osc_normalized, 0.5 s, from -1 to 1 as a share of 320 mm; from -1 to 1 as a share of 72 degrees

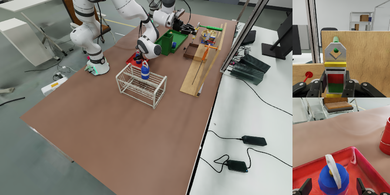R 254 -271 64, -71 35 -61, 44 90 -1, 88. L 670 -125 325, 99 -4 -12, -4 -100 1, 37. Camera 814 -1087 757, -30 51 -80, 87 50 -1

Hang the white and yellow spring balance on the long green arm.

[0.000, 0.000, 0.000, 0.000, 0.000, 0.000, -1.00, 0.038, 0.004, 0.003, 0.000, 0.000, 0.000, 1.00]
